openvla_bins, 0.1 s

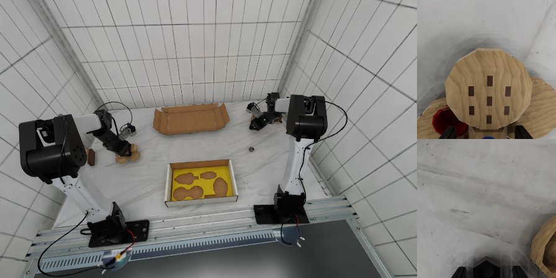R 261 -76 942, -35 28 89, 74 -50 45, 37. L -407 66 789, 9 52 85, 90 33 -29, 46. Camera 675, 0 -66 -75

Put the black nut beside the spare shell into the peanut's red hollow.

128 126 128 129 128 128 102 128 128 128 128 128 128 126
